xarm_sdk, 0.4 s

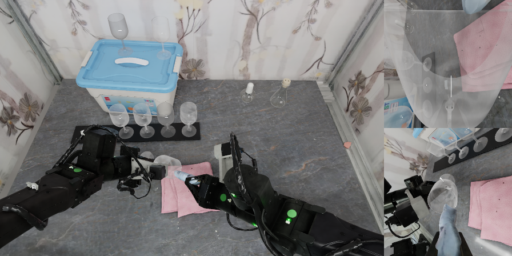R 217 4 173, 51 71 -49, 17 -63 -76, 21. L 304 120 106, 46 -61 -64, -79 5 -62, 7. Camera -6 -2 712, 58 2 -81, 2 -100 -1
right.set_servo_cartesian([217.0, 3.6, 172.6, -122.7, -26.1, -19.8])
right.set_gripper_position(190)
left.set_servo_cartesian([304.3, 120.2, 105.8, -136.3, -27.0, -117.2])
left.set_gripper_position(62)

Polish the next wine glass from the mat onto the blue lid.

right.set_servo_cartesian([218.7, -41.5, 185.8, -128.5, -19.8, -17.0])
right.set_gripper_position(0)
left.set_servo_cartesian([290.2, 117.2, 98.0, -134.0, -20.2, -113.4])
left.set_gripper_position(0)
